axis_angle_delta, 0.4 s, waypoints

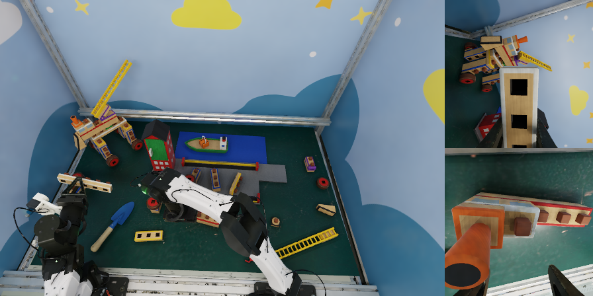R 209 32 85, 0 -17 -99, -5 -98 17, 61. L 260 368 222, 99 17 5, 0 -25 97, 31. Camera -115 -76 901, 62 -1 -78, 3 -100 3

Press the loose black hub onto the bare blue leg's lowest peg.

right position: -1.5 -2.8 2.5; rotation: -0.01 -0.57 0.82 13.2; gripper: 6.2
left position: -0.2 0.8 -0.6; rotation: 0.15 0.20 0.97 3.0; gripper: 0.0
